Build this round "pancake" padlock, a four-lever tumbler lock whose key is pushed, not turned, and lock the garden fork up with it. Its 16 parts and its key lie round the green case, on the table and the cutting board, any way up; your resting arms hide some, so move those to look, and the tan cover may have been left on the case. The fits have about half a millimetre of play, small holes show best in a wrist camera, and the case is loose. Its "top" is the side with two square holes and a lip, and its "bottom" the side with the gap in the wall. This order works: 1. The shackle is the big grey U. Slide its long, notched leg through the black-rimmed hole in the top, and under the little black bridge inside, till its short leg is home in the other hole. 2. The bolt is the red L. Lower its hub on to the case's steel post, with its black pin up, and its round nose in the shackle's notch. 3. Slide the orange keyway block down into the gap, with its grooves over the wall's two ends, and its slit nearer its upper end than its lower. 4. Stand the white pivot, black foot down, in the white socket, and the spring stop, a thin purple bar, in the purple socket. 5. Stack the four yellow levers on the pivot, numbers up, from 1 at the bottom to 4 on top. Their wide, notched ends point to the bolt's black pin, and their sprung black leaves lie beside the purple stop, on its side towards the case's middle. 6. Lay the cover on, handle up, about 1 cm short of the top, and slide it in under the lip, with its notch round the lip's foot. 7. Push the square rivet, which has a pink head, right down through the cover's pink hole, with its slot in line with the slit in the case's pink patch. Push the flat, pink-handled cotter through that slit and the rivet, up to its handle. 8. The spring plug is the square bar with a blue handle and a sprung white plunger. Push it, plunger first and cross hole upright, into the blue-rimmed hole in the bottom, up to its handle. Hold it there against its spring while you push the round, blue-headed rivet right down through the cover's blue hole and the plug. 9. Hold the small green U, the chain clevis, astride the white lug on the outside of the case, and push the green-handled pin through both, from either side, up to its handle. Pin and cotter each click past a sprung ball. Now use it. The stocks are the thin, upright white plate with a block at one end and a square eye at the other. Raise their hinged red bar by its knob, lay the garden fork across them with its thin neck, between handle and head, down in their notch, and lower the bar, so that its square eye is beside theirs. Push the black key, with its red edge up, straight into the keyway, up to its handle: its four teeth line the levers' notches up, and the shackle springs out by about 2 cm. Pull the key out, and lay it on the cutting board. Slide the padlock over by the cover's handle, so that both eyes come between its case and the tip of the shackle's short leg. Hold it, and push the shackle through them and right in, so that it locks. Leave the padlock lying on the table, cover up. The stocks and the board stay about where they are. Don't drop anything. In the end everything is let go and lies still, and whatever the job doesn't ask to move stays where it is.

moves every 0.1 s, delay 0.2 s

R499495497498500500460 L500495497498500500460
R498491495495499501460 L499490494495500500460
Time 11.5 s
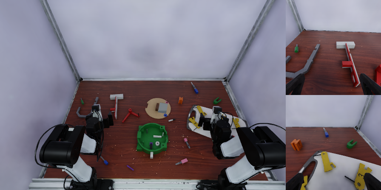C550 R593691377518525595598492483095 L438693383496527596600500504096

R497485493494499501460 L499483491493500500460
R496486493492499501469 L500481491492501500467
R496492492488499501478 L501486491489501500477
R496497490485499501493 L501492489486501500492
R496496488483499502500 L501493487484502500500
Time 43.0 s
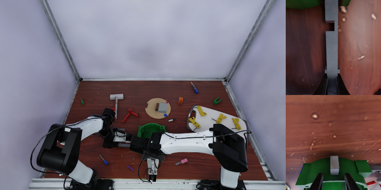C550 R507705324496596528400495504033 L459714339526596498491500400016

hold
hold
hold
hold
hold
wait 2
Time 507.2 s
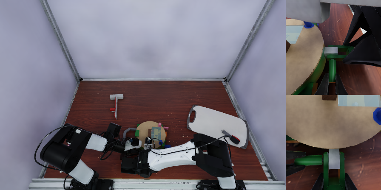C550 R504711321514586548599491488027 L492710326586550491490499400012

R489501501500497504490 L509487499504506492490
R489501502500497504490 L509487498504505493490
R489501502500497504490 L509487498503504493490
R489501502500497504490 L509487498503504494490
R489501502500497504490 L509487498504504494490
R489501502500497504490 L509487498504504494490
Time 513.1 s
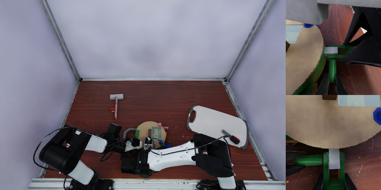C550 R504711321515586548599489489027 L492711325586551492491500400012

R487501503500498505490 L509488499500505494490
R487501502500498505490 L509488499500505494490
R487501502500498505490 L509487499500505494490
R487501503500498505490 L509487499500505494490
R487501503500498505490 L509488499500505494490
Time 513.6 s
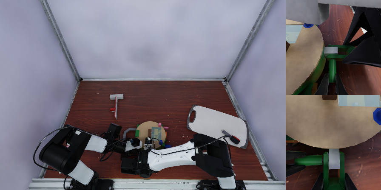C550 R504711321515586548599489489027 L492711325586551492491499400012

R487501502500498505490 L509488499500505493490
R487501502500498505490 L509488499501505493490
R490501501500498504490 L508490499501504494490
R493500500500499503490 L506492500501503495490
R493500500500499503490 L506492500501503495490
R496500499500499502490 L504495500501502496490
R499500498500499501490 L503497500501502497490
L503497500501502497490
L501500500501501498490
L500502500501500499490
L500502500
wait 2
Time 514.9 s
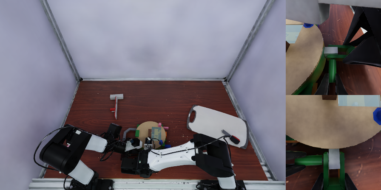C550 R504711321515586548599489489027 L493711325586551492491499400012

hold
hold
hold
hold
hold
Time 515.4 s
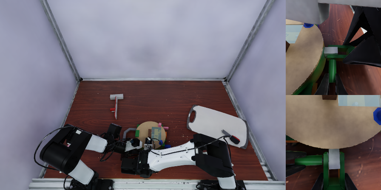C550 R504711321515586548599490489027 L493711325586551492491499400012

R502499500
R502498500
R502498500
R502498499
R502498499500500499514 L500498500500500500514
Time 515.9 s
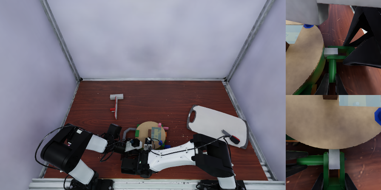C550 R504711321514586548599491489027 L493711325586551492491499400012

R502498500500500499508 L501497500500500500511
R502498500500500499507 L501497500500500500509
R506498499499501497500 L495508506501496507500
R507498499500501497500 L486511507499494510500
R506498500 L478511508499493512500
R505498500 L469508509498492513500
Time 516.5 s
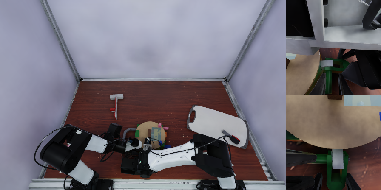C550 R502712321512587548599493490035 L496705323591540485483502401023

R505498500 L462508509498491515500
R505493497 L462504514504490516500
R503489494 L464500516509490517500
R501483491 L468501520515489518500
R500479487 L471504526518488518500
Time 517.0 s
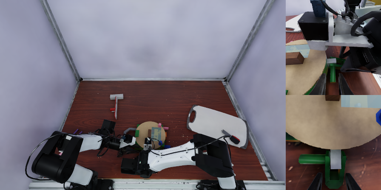C550 R503710321513586549599491489035 L489697327593535491487509401023

R501477483 L471510533519486519500
R502476482 L470513541520483520500
R504484487 L467515548521481521500
R505492492 L465515554524479522500
R507499496499501497500 L461516559524477523500
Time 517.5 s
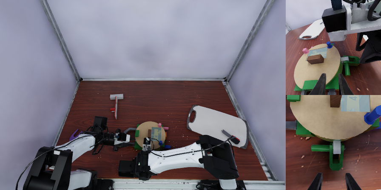C550 R501702316511586549599493490035 L484690334594534505493534406023

R505501497 L459515563524475524500
R503501497 L464517552517477523500
R503501497 L461519554516476522500
R502501498 L457520557515475522500
R501501498 L457521554512475521500
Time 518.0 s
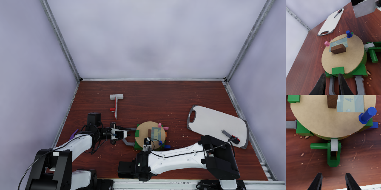C550 R503701316513586549599491489035 L479688347591534525500558419023

R500501498 L454520555513474522500
R499501498 L450519557514473522500
R499501498 L450520555512473521500
R499501499 L446521556512472522500
L443521557512471522500
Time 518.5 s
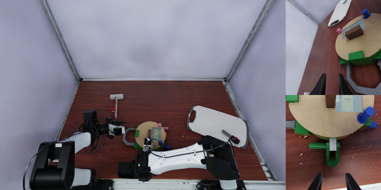C550 R503701315514586549599491489035 L471690360585534541505572431023

L442521556512470521500
R500502499 L438523555511470521500
L436524554511470521500
L443521545507472519500
L442520544507472519500
